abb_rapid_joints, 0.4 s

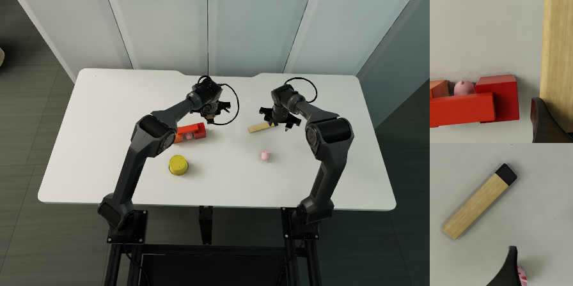R joints 15 111 -73 -16 58 50, 365 -261 117, 3 -19 -98, -47 -87 15, 60. L joints -36 132 -111 9 61 -50, 419 17 116, 19 2 -98, 14 -99 1, 27. Camera -189 25 1021, 47 -3 -88, -2 -100 2
T_ROB_R: MoveAbsJ [14.8,111.2,-73.3,-15.8,57.5,49.6], vmax, fine, tool0;
T_ROB_R: g_MoveTo 60.0;
T_ROB_L: MoveAbsJ [-35.9,132.4,-111.2,9.2,61.3,-49.6], vmax, fine, tool0;
T_ROB_L: g_MoveTo 27.5;

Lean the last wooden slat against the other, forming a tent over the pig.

T_ROB_R: MoveAbsJ [20.0,117.8,-80.2,-18.0,58.7,76.5], vmax, fine, tool0;
T_ROB_R: g_MoveTo 58.8;
T_ROB_L: MoveAbsJ [-33.0,131.8,-110.8,8.4,61.1,-49.6], vmax, fine, tool0;
T_ROB_L: g_MoveTo 16.1;
